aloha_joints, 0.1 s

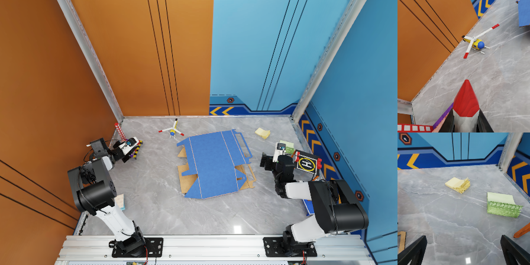R joints 3 87 22 43 11 4, 387 -320 84, 91 -15 -38, -16 -99 2, 93. L joints 28 104 56 8 53 69, 440 389 112, 78 -49 -39, -63 -58 -52, 24. Camera -135 49 875, 65 1 -76, 0 -100 -1
[0.490, 1.816, 0.980, 0.131, 0.933, 1.205, 0.26, 0.047, 1.523, 0.386, 0.752, 0.195, 0.067, 1.00]

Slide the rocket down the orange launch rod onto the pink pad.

[0.535, 1.846, 0.948, 0.329, 1.041, 0.950, 0.20, 0.047, 1.523, 0.386, 0.752, 0.195, 0.067, 1.00]
